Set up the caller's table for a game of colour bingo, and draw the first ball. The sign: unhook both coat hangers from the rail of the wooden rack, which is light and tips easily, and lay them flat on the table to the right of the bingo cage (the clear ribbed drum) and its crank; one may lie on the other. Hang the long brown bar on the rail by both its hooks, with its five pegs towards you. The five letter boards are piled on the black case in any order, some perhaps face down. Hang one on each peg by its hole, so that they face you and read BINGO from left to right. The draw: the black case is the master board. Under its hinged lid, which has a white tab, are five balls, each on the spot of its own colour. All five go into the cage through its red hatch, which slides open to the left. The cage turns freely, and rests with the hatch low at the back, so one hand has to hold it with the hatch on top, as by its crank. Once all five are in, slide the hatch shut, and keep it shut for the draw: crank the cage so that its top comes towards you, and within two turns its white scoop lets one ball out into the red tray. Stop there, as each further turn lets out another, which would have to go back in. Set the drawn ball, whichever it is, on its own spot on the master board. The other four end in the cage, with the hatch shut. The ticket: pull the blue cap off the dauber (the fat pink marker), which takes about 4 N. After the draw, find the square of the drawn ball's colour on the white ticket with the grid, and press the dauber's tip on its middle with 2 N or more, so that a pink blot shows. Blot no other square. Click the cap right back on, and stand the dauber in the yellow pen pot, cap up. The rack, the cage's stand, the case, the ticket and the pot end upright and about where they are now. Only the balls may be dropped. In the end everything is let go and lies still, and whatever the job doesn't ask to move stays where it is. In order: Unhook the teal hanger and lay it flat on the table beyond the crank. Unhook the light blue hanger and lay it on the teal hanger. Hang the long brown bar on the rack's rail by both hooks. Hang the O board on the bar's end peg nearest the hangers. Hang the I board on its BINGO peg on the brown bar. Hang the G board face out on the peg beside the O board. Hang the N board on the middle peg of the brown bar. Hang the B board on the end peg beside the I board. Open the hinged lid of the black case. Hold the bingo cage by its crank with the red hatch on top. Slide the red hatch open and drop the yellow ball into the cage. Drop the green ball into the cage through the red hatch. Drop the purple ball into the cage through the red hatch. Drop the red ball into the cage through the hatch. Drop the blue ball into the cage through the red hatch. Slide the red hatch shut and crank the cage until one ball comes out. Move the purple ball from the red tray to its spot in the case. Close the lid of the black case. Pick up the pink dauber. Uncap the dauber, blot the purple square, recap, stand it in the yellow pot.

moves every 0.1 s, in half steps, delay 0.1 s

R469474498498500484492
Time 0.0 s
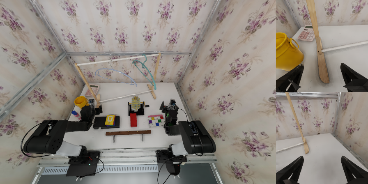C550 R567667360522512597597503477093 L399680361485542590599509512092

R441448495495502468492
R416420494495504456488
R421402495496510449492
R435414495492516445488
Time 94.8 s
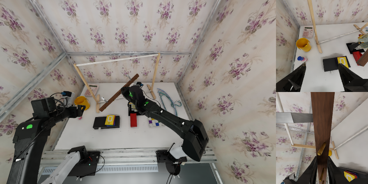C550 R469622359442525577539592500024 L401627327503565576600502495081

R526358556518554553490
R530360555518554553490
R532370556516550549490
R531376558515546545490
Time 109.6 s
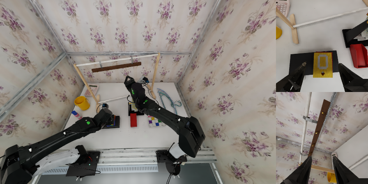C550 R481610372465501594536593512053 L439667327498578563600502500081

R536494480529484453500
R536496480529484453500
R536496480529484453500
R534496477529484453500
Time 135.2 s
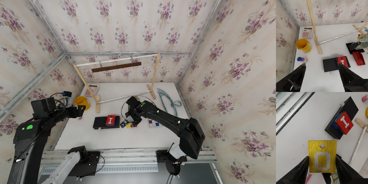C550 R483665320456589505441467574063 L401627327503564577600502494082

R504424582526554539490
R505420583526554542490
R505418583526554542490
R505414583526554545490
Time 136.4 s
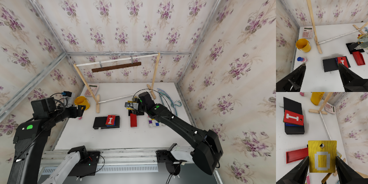C550 R490648343441562552516446583063 L401627327503564577600502494082

R518382579529546562490
R519378578529546565490
R521378573531544566490
R524376573531544566490
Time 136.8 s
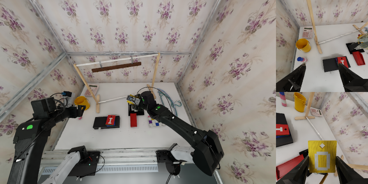C550 R491643351441548565542449575063 L401627327503564577600502494082

R526376570532544567490
R528376572531544569490
R529384570529542567490
R532390570526542568490
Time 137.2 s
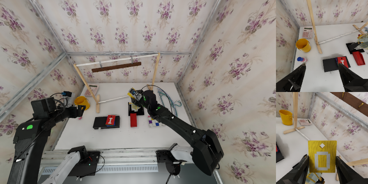C550 R492634359443530577564457564063 L401627327503564577600502494082

R538390567526544568490
R541386564528544569490
R542380563531544569490
R542374563531544569490
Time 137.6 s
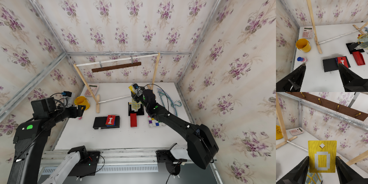C550 R494630367452517586582472551063 L401627327503564577600502494082

R542370566532540565490
R542370563533536560490
R540382550532530550490
R539400543527524541490
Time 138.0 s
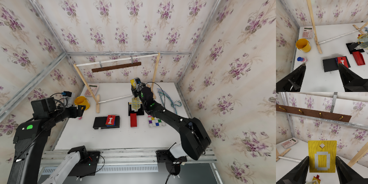C550 R495624376464505593592487537063 L401627327503564577600502494082

R534412536524518532490
R532418534524514527490
R529424531524512524490
R527426526523510522490
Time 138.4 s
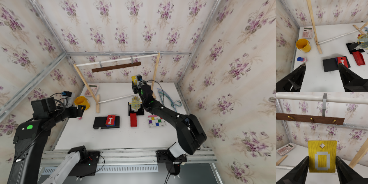C550 R496622382468502595594492532063 L401627327503564577600502494082

R524424524523510522490
R523422522524510521490
R520422522524508521490
R521426518523508519490
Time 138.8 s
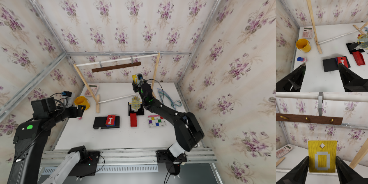C550 R497622385470501595595493530063 L401627327503564577600502494082

R521426512523508519490
R521426507523508519490
R520424505523506519490
R518426504523506519490
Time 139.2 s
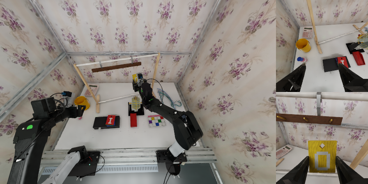C550 R497622386470501596595494530063 L401627327503564577600502494082

R518426504521506518490
R517432503520506517490
R514446500517506514490
R510462498513504510490
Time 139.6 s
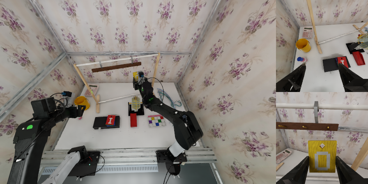C550 R498617387471495596596497528063 L401627327503564577600502494082

R507476498509504506490
R506486497506502503490
R504492499
hold
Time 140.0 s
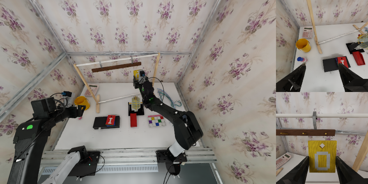C550 R499613387473489596596499527063 L401627327503564577600502494082

hold
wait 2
R500496508 L525516497490500499500
R499488516 L549534495482500496500
R500482523 L569546492474500492500
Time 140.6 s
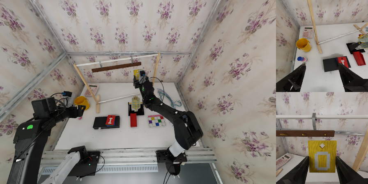C550 R500612388474488596596499526063 L403628327504565576600502493082

R496488527 L568554491472494492500
R492504531494500494490 L561556489472490495500
R486518534490500493490 L559556488473488496500
R485528533490498493490 L558554489476486499500
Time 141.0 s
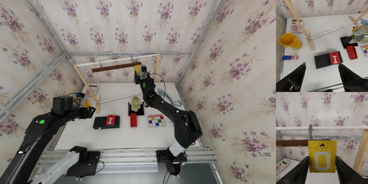C550 R501604391476483596597501524063 L416636327510575565599498487082

R488530530490498493490 L559552491479486502500
R491532530490498493490 L559550491482486504500
R488532527491496494490 L555554492485486507500
R485532527491496494490 L554558494487486510500
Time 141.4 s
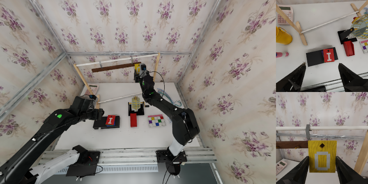C550 R501604395477484596597500523063 L429645325509583554599498487082

R482534524491496494490 L545548497492488509500
R481532526491494494490 L535550504497488506500
R482532524493494496490 L524550510500488503500
R482532524493494496490 L519552510503492503500
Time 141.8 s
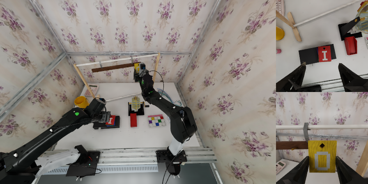C550 R500605398477485596597500523063 L436655324504588548599502489082

R485530519493496496490 L513530510504494501500
R485528516493496496490 L509524511506496500500
R486526514493496496490 L506520511507496498500
R485526516493496496490 L503526508
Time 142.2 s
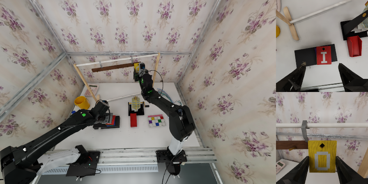C550 R500606399477485596597500523063 L438661325502588547600503491082

R485530516493496496490 L503524508
R486534514493496496490 L503516508
R487534516493496496490 L503514508
R487530516493496496490 L502516507
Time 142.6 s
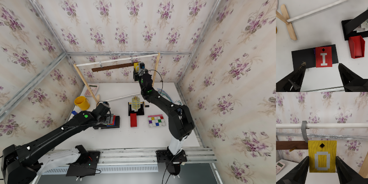C550 R499606400477485596597500523063 L438665325502588548600502492082

R487528516493496496490 L500518506
R487526513493496496490 L500516506
R487526510493494496490 L500508506
R487528510493494496490 L500502506
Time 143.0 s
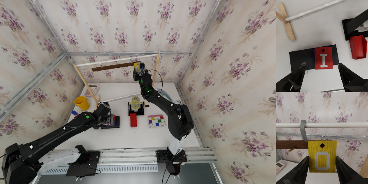C550 R499606401477485596597500523063 L439668326502588548600502492082

R487528510493496496490
R487530510493496496490
R489528509493496496490
R490522504494496497490
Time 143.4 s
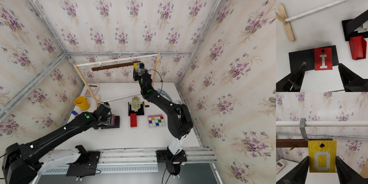C550 R499607402476486596597499524063 L439668326503587549600502492082

R494512500
hold
hold
hold
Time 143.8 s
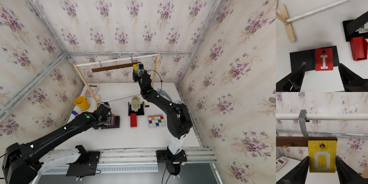C550 R498610402474489596597499526063 L438668326501587549600503493082

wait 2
L504520499
L508536500499498501500
L510538498
L511530503
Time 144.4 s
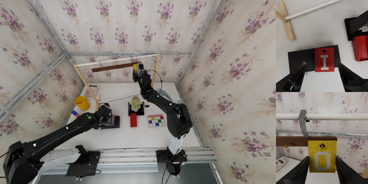C550 R498610402474489596597499526063 L438672326500588548600504493082

L510520507504496496500
L510516507504496496500
L509514506
L507512504
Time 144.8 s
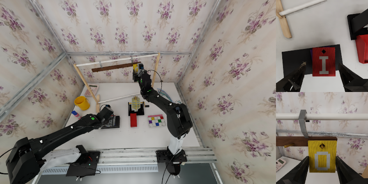C550 R498610402474489596597499526063 L439677326499588548600504495082

L504512504
L504514504
L503516503
L504510504
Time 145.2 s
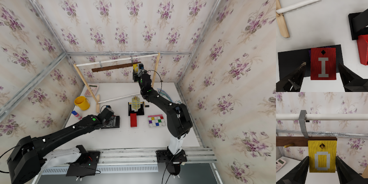C550 R498610402474489596597499526063 L440679326499588548600503495082

L503504503
L504498504
L504498501
hold
